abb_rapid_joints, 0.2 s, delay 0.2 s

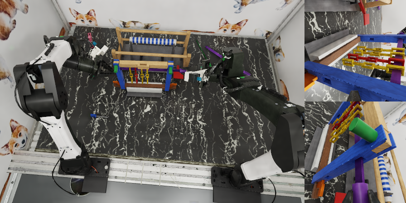R joints 19 97 59 4 -50 -76, 383 -67 178, 31 88 -36, 72 3 69, 17. L joints 9 117 88 -74 62 22, 373 226 143, 7 -88 -47, -9 -48 88, 0. Camera -33 35 801, 40 3 -92, 8 -100 1
T_ROB_R: MoveAbsJ [18.9,96.6,58.8,3.6,-49.7,-75.7], vmax, fine, tool0;
T_ROB_R: g_MoveTo 16.8;
T_ROB_L: MoveAbsJ [9.4,117.2,88.3,-74.1,62.3,22.2], vmax, fine, tool0;
T_ROB_L: g_MoveTo 0.0;

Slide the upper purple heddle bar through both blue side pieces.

T_ROB_R: MoveAbsJ [20.3,96.7,59.3,4.6,-48.4,-74.7], vmax, fine, tool0;
T_ROB_R: g_MoveTo 0.0;
